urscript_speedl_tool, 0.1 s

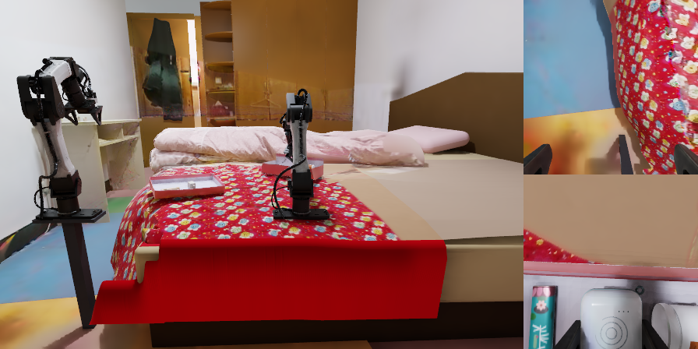R 187 319 1459, 26 85 47, 88 -1 -47, 44. L -731 97 1222, -1 88 47, 100 1 0, 94. Camera 404, 0 26 97, 100 0 0

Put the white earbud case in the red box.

speedl(in_tool([0.000, 0.000, 0.000, -0.03, -0.01, 0.01]), a=5) # right
rq_move(148) # right
speedl(in_tool([0.000, 0.000, 0.000, 0.00, 0.00, 0.00]), a=5) # left
rq_move(0) # left
